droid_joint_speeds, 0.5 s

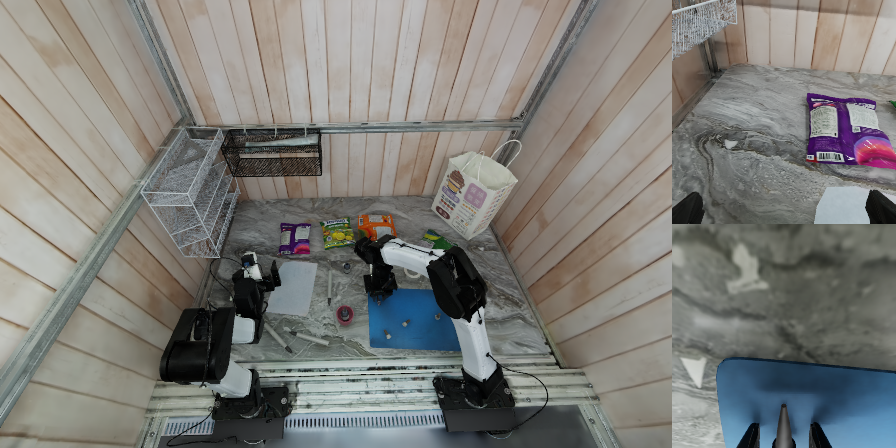R joints 35 124 89 -64 -4 32, 292 -82 18, -19 -2 -98, 4 -100 1, 29. L joints -1 89 14 62 -5 -4, 375 315 119, 97 7 -23, 8 -100 5, 94. Camera -117 61 905, 64 -1 -76, -3 -100 -2

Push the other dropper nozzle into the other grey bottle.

[0.00, 0.00, 0.00, 0.00, 0.00, 0.00, 0.68, 0.00, 0.00, 0.00, 0.00, 0.00, 0.00, 0.00]
